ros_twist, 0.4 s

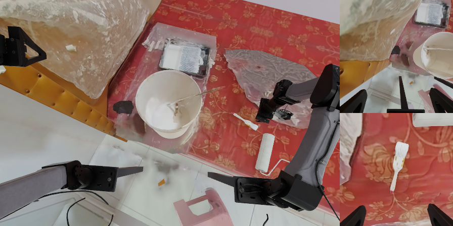R 371 -470 171, -2 -5 -100, -94 35 0, 88. L 272 355 741, 47 1 -88, 2 -100 0, 92. Camera 67 -1 994, 32 6 -94, 7 -100 -4

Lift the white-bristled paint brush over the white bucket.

right_twist: {linear: {x: -0.010, y: -0.009, z: -0.104}, angular: {x: 0.00, y: 0.00, z: -0.24}}
right_gripper: {position: 0.087}
left_twist: {linear: {x: 0.000, y: 0.000, z: 0.000}, angular: {x: 0.00, y: 0.00, z: 0.00}}
left_gripper: {position: 0.092}
